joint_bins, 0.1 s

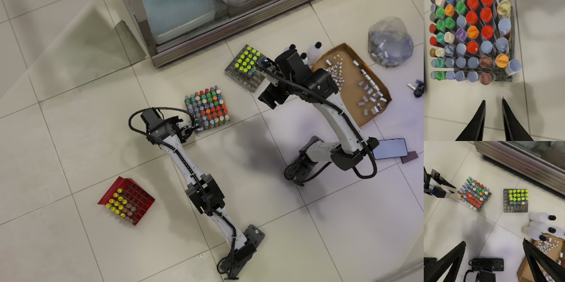R joints -13 77 98 -85 -6 -11, 267 -259 308, 46 1 -89, 0 -100 -1, 92. L joints -18 142 129 -71 31 109, 456 -22 69, -6 -51 -86, -79 54 -27, 24. Camera 179 174 1436, 11 -16 -98, -80 -60 0

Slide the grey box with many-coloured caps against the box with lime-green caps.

128 128 128 128 128 128 255 128 130 130 127 128 128 64
